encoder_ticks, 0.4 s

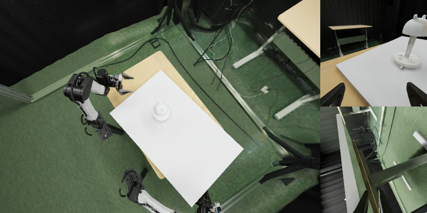R joints -60 158 112 -71 -70 -16, 347 -513 -18, 74 60 -30, -36 -2 -93, 16. L joints 45 110 28 65 83 16, 326 318 122, 78 -63 -3, -63 -78 1, 94. Camera 266 -119 1051, 14 21 -97, 83 -56 0
1365,3845,3320,1245,1248,1867,16,2555,3295,2368,2785,2998,2230,94

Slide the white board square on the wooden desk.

1401,3715,3071,1321,1226,1925,16,2556,3295,2372,2776,2988,2231,94
